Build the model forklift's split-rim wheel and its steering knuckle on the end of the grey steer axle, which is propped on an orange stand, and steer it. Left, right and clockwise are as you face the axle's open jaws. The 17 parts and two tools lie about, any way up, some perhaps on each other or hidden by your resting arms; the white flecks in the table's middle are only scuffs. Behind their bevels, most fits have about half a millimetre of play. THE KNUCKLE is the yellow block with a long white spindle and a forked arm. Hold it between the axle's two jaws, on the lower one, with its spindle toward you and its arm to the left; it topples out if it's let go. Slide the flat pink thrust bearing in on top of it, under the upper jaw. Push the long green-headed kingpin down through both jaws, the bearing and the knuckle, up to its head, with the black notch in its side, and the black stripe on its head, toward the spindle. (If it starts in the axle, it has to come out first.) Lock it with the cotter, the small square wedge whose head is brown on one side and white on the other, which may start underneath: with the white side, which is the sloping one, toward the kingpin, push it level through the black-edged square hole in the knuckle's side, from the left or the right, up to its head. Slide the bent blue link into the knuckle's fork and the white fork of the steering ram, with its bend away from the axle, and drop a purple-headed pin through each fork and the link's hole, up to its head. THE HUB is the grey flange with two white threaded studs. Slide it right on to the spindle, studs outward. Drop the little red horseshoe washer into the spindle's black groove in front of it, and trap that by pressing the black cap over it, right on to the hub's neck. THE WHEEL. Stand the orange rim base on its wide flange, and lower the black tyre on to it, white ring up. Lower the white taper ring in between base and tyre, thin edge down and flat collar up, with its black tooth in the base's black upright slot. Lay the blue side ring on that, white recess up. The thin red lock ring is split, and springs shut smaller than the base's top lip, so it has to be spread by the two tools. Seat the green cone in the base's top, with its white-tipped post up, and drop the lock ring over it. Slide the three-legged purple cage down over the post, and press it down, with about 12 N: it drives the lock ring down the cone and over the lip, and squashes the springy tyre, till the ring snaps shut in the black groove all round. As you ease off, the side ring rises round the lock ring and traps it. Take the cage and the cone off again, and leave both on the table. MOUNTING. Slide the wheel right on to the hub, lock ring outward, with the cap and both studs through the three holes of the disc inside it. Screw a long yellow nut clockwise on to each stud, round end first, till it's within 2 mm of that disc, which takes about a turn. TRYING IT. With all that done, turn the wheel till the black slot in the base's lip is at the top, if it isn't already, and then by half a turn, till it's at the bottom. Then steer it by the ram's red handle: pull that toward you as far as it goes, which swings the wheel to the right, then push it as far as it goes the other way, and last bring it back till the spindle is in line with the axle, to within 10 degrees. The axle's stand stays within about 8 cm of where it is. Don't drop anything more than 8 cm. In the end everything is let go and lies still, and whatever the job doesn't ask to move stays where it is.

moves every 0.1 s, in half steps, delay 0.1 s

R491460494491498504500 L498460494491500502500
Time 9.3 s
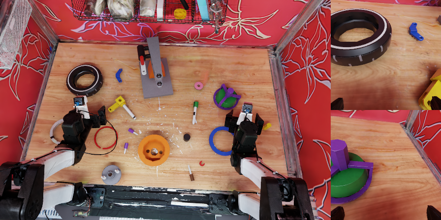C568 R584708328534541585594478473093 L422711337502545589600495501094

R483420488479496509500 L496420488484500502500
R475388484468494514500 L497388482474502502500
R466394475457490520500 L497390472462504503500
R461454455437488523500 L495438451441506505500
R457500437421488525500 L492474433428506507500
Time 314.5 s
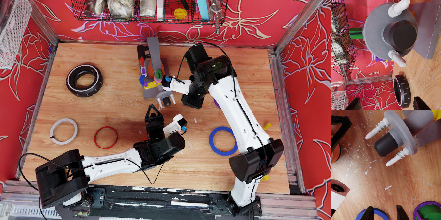C568 R520678328476597508529499596027 L487687324483518597506598483056

L412496489481474459500
L412498487480474457500
L414498485479472459500
L415496487477472457500
L416494486477474457500
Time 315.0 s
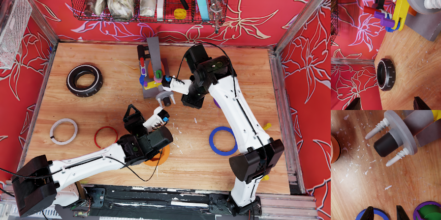C568 R520678328476597508529499596027 L471684322474533591536591477057

L415494484479474456500
L419496483479476459500
L418502482477476460500
L420508480475476461500
L419510479474478462500
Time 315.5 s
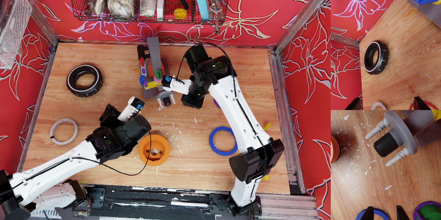C568 R520678328476597508529499596027 L454678321472549582566572479057

L421510479474480462500
R485510486504486492500 L424510480474480462500
R471518475508474484500 L429510479473482461500
R458528461510462477500 L431510479473484461500
R453532461512456476500 L434506480474484459500
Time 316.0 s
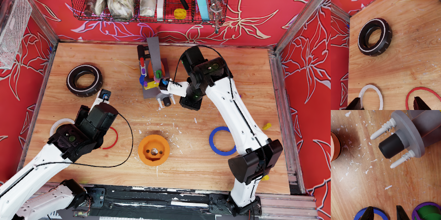C568 R518679327479597508525497597027 L438676319473563573585552487057

R457530467513456475500 L440498480476486458500
R461530472515456474500 L444492482476488455500
R463530471515456474519 L446488486478490454500
R461534469515456474519 L446488486481492455500
R463534471515456474511 L451488485481494455500
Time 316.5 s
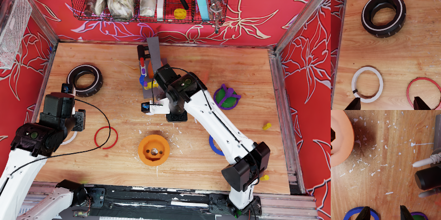C568 R507684317493599510491489599040 L418674316480578559597522503057

R461534472515456474500 L454488485481496455500
R461534472515456471500 L481492492485506466500
R461538472514456469500 L506500498489514478500
R461546472513456468500 L523506500492518489500
R462554473510456467500 L520504503495514494500
